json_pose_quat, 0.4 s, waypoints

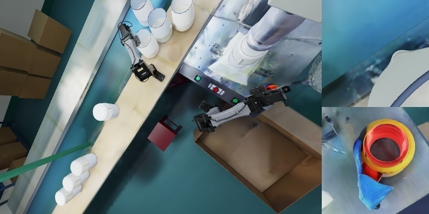R 244 -451 168, 55 -30 -78, -49 -87 -1, 80. L 117 545 149, 20 45 -87, 83 -55 -10, 10. Camera -49 -142 968, -18 22 -96, 55 -79 -28
{"right": {"position": [0.244, -0.451, 0.168], "rotation": [0.081, 0.912, -0.243, 0.321], "gripper": 0.080}, "left": {"position": [0.117, 0.545, 0.149], "rotation": [0.160, -0.857, -0.447, -0.198], "gripper": 0.010}}

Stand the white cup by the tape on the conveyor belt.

{"right": {"gripper": 0.081}, "left": {"position": [0.116, 0.545, 0.169], "rotation": [0.155, -0.859, -0.445, -0.199], "gripper": 0.000}}
